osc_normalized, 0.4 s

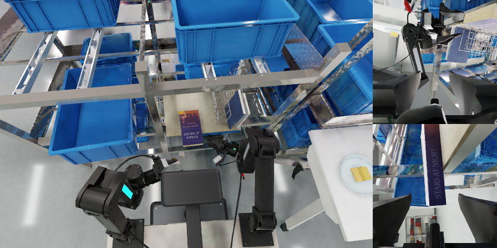R 380 -118 -11, 45 88 -13, -6 -11 -99, 66. L 238 45 114, 36 -92 -17, 91 39 -14, 46. Camera 71 20 979, 38 -2 -92, -5 -100 0

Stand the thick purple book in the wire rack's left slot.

[0.028, 0.134, -0.007, 0.000, 0.000, 0.000, -0.52, 0.000, 0.000, 0.000, 0.000, 0.000, 0.000, -0.07]
